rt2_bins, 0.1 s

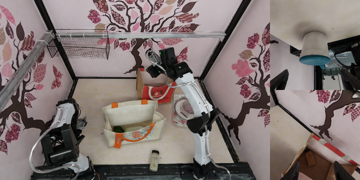R 505 -53 352, 73 38 -57, 59 -76 25, 62. L 143 417 120, -47 25 -85, -47 -88 -1, 95. Camera -124 68 896, 64 -3 -77, -2 -100 2

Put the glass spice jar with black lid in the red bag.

0 121 130 129 125 129 130 88 128 128 128 128 128 128 1
